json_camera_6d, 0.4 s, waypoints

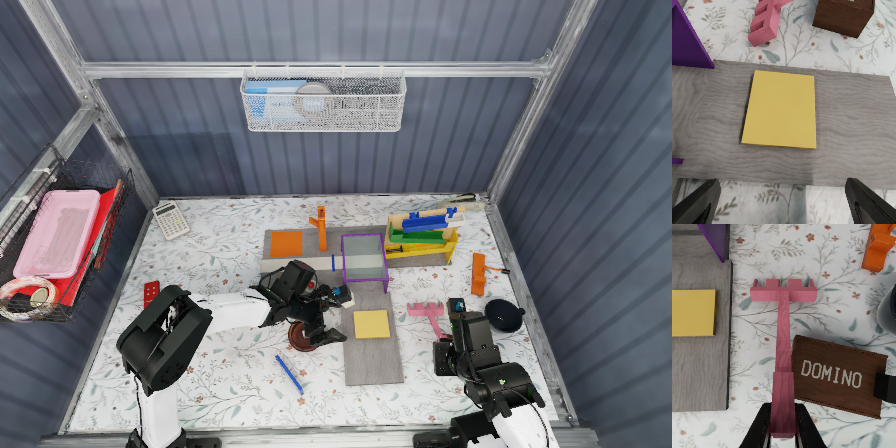R 243 270 800, 0 9 100, 100 -2 0, 14. L 8 244 924, 75 38 54, 11 73 -67, 87. Camera 925, -1 -63 -78
{"right": {"position": [0.243, 0.270, 0.800], "rotation": [-0.024, -0.996, 0.085, 1.000, -0.024, 0.001], "gripper": 0.014}, "left": {"position": [0.008, 0.244, 0.924], "rotation": [0.654, -0.560, -0.508, 0.109, 0.734, -0.670], "gripper": 0.087}}

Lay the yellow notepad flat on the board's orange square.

{"right": {"position": [0.239, 0.290, 0.803], "rotation": [-0.037, -0.987, 0.154, 0.999, -0.032, 0.034], "gripper": 0.000}, "left": {"position": [0.027, 0.243, 0.929], "rotation": [0.650, -0.511, -0.563, 0.049, 0.767, -0.640], "gripper": 0.087}}
